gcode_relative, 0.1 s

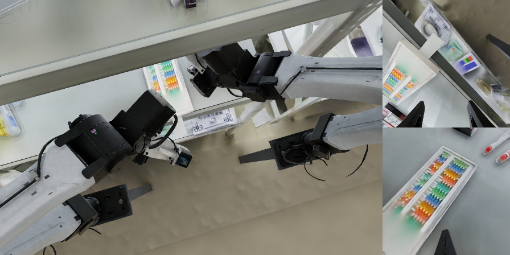R 271 -46 75, 51 44 -74, 62 -79 -3, 0. L 137 97 104, 22 -15 -97, -69 67 -26, 56. Camera 23 27 685, 17 -5 -98, -28 -96 0

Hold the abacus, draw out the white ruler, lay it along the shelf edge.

T1 G91 G1 X7.3 Y2.2 Z-4.5 A-0.1 B-0.2 C-0.2 S0.0
T2 G91 G1 X-0.1 Y-4.4 Z-4.1 A0.9 B0.5 C-2.3 S55.2
